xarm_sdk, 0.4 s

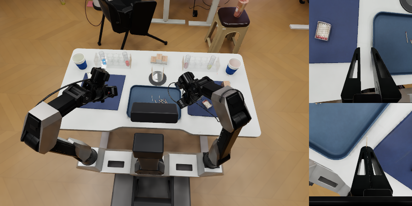R 265 -175 68, 17 13 -98, 57 -82 -1, 1. L 283 202 171, 65 -15 -75, -4 -99 17, 15. Camera -177 -21 909, 47 1 -88, 2 -100 1
right.set_servo_cartesian([265.1, -174.9, 68.4, -179.6, -12.6, 34.9])
right.set_gripper_position(5)
left.set_servo_cartesian([282.8, 201.5, 170.5, 167.5, -40.0, 5.9])
left.set_gripper_position(135)

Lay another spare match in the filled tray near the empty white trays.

right.set_servo_cartesian([265.4, -243.1, 71.1, -179.7, -13.2, 35.6])
right.set_gripper_position(0)
left.set_servo_cartesian([310.7, 140.9, 169.0, 168.4, -35.1, 4.8])
left.set_gripper_position(131)
